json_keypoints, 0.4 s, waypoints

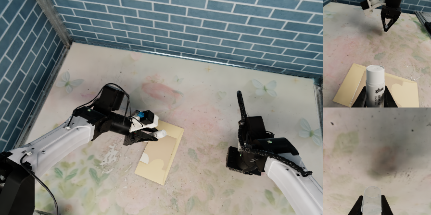R 319 -212 44, 3 3 -100, -7 -100 -4, 24. L 348 69 112, 3 -88 -47, -99 -8 10, 24. Camera 159 6 763, 41 8 -91, 19 -98 0
{"right": {"points": [316.3, -216.0, 164.3, 320.9, -189.9, 45.2, 318.0, -233.7, 43.6]}, "left": {"points": [345.3, 174.5, 168.5, 326.4, 67.1, 113.7, 370.4, 70.8, 109.4]}}

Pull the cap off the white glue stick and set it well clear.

{"right": {"points": [314.8, -216.8, 141.8, 314.9, -201.0, 21.8, 312.9, -232.5, 21.8]}, "left": {"points": [346.2, 171.2, 184.7, 334.8, 58.9, 140.9, 362.0, 67.0, 125.1]}}
